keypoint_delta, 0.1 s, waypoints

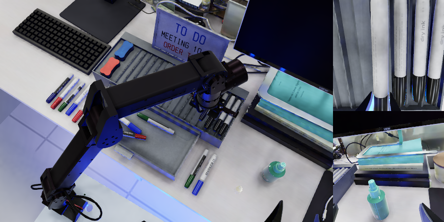R 305 702 79, 30 8 95, 94 17 -31, 88. L 117 762 372, 9 99 13, 84 -1 -55, 15. Camera 867, 0 90 43, 100 0 0

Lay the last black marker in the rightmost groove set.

R500500500500499500500499500 L502519500488501511513500494
